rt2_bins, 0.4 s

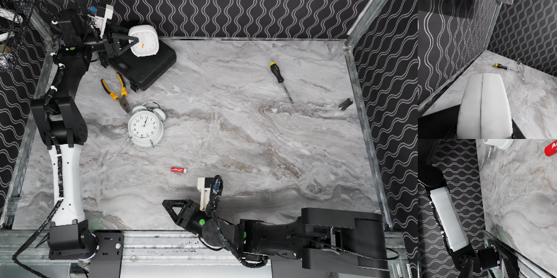R 101 68 113, 45 85 -27, -12 -24 -96, 31. L 627 206 151, 21 -98 -4, -92 -21 33, 39. Camera 0 -28 852, 37 -1 -93, 0 -100 1

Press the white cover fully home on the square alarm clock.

0 128 128 128 128 128 128 174 128 128 120 127 129 128 255
